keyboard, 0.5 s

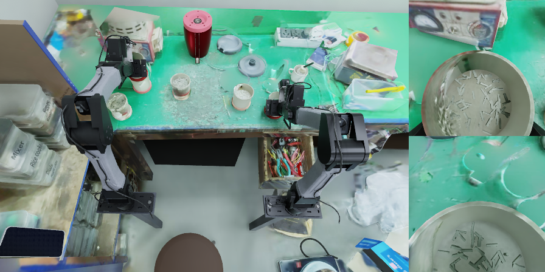R 331 840 588, -2 73 68, 100 0 2, 83. L -291 730 698, -1 69 72, 100 0 2, 91. Camera 892, 1 89 46, 100 -1 0

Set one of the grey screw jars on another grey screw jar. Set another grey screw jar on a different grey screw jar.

R> a6 r34 w2 q1 x3 L> a9 r3 s59 k1 q11
